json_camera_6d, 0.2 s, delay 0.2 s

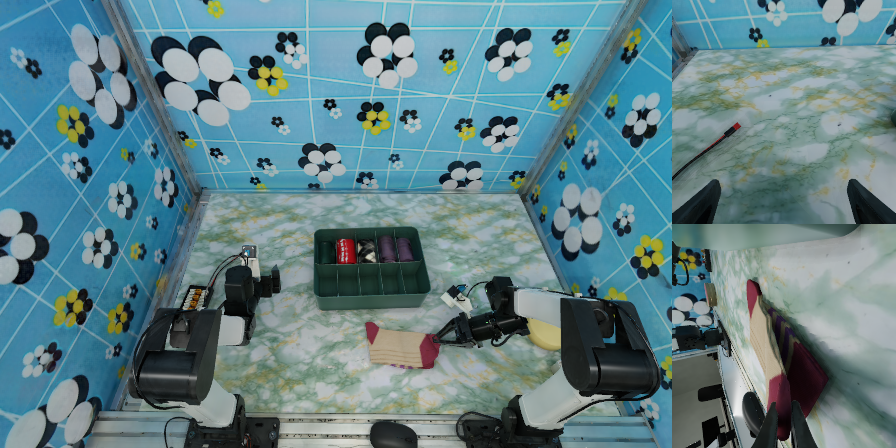R 253 282 841, -83 39 39, 54 44 71, 9. L -215 123 948, 0 -43 90, 100 2 1, 90. Camera 879, -1 -63 -77
{"right": {"position": [0.253, 0.282, 0.841], "rotation": [-0.103, -0.809, 0.579, 0.543, 0.442, 0.714], "gripper": 0.009}, "left": {"position": [-0.215, 0.123, 0.948], "rotation": [0.022, -0.904, -0.428, 1.000, 0.019, 0.010], "gripper": 0.090}}

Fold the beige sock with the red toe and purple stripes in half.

{"right": {"position": [0.249, 0.284, 0.838], "rotation": [-0.088, -0.824, 0.559, 0.451, 0.468, 0.760], "gripper": 0.000}, "left": {"position": [-0.215, 0.123, 0.948], "rotation": [0.022, -0.903, -0.429, 1.000, 0.019, 0.010], "gripper": 0.090}}
